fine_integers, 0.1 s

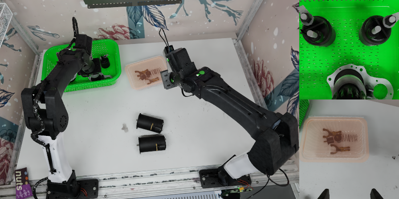R 389 -114 193, 63 18 -76, 27 -96 0, 50. L 519 232 90, 40 4 -92, 8 -100 -1, 25. Camera -43 -7 847, 45 -3 -89, -8 -100 -1
38900,-11402,19347,-28313,-3926,-10523,4988,51905,23156,8984,-30519,-1264,-6335,2510

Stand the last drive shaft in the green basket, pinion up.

38911,-11415,19355,-28314,-3915,-10500,4974,53453,23524,9507,-30154,-1523,-7614,0
